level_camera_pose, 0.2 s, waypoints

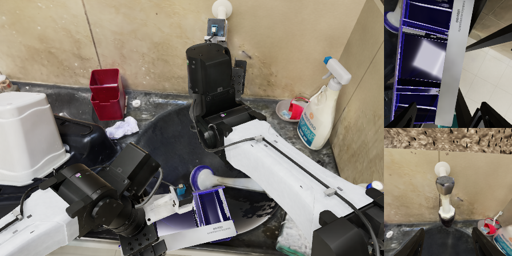R 58 388 510, 18 20 96, 98 -5 -17, 65. L -77 592 225, 32 94 11, 37 -2 -93, 84. Camera 691, 0 76 65, 100 0 0
R515597378518520596598495483065 L481648306532594511537498407084

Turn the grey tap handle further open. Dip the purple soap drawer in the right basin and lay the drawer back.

R514589380521502598598499479065 L486650307538592509523500403083
